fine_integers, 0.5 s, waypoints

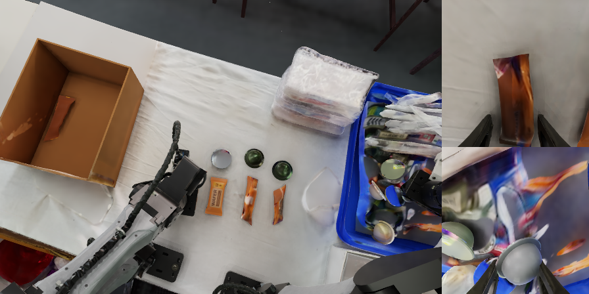R 352 -418 62, 15 -8 -99, -23 -97 5, 43. L 163 117 15, 16 3 -99, 18 -98 0, 50. Camera 150 3 775, 21 7 -97, 33 -95 0
35197,-41799,6196,30486,-3507,2384,4257,16326,11651,1487,-31047,-2737,-2498,4998

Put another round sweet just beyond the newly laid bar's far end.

35008,-41773,11129,30475,-3499,2264,3816,16596,11543,7292,-31067,-2746,-2650,5026
